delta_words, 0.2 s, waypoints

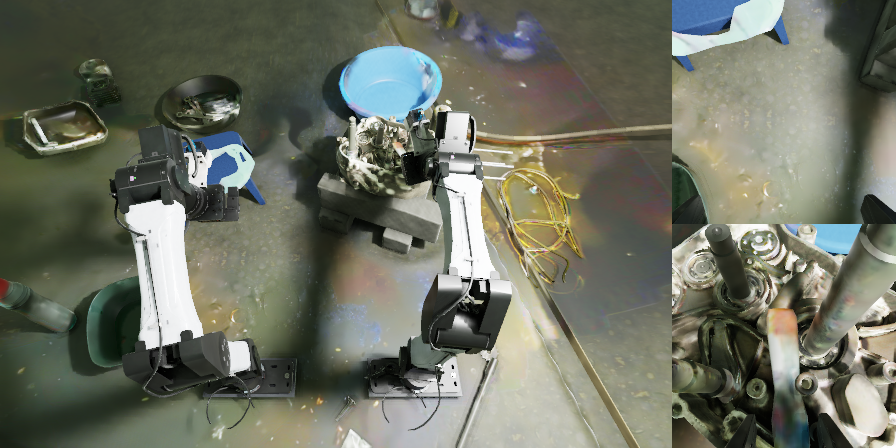R 162 632 561, -20 69 69, 95 -3 30, 37. L -265 594 410, 2 90 44, 100 -3 2, 95. Camera 915, -2 85 53, 100 2 0

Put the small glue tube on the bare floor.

R right 1 down 4 tipaway 3 ccw 2 close 1 L right 0
